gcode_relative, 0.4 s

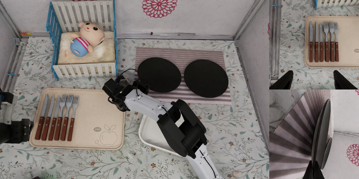R 430 -79 51, 67 -56 -49, 38 -31 87, 4. L 212 358 192, 53 -3 -85, -4 -100 1, 73. Camera 5 0 858, 45 -3 -89, -1 -100 3

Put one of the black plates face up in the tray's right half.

T1 G91 G1 X-21.8 Y13.9 Z67.6 A-2.4 B-2.6 C3.6 S0.0
